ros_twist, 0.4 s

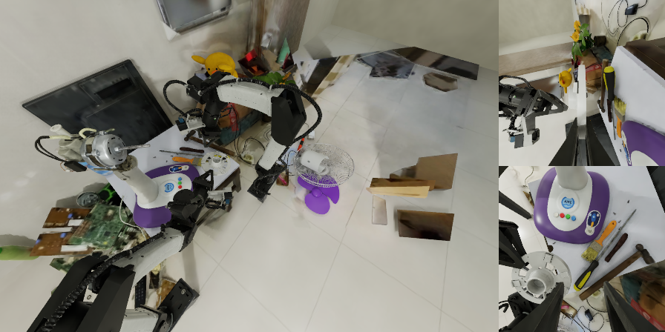R 273 -225 190, 20 44 -88, 90 -43 0, 56. L 172 -141 138, 37 -91 -19, 9 24 -97, 9. Camera -120 0 700, 29 -40 -87, -81 -58 0

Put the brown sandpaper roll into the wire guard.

right_twist: {linear: {x: 0.205, y: 0.019, z: -0.095}, angular: {x: -0.48, y: 0.43, z: -0.74}}
right_gripper: {position: 0.049}
left_twist: {linear: {x: -0.077, y: 0.210, z: 0.059}, angular: {x: 0.00, y: 0.00, z: 0.01}}
left_gripper: {position: 0.000}
